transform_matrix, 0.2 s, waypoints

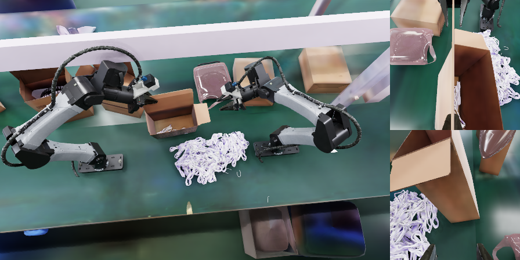R 154 -149 198, -10 89 -44, 99 10 -1, 40. L 124 107 323, 9 -76 -64, -99 -11 -1, 2. Camera -306 -7 1048, 39 -3 -92, -9 -100 -1
right matrix: -0.034 0.995 -0.099 0.154 0.444 0.104 0.890 -0.149 0.895 -0.014 -0.445 0.198; gripper: 0.040
left matrix: 0.069 -0.993 0.091 0.124 -0.639 -0.114 -0.761 0.107 0.766 -0.006 -0.643 0.323; gripper: 0.002

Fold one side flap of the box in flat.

right matrix: -0.034 0.995 -0.099 0.155 0.444 0.103 0.890 -0.149 0.895 -0.014 -0.445 0.198
left matrix: 0.075 -0.994 0.080 0.149 -0.640 -0.110 -0.760 0.108 0.764 0.006 -0.645 0.314; gripper: 0.000
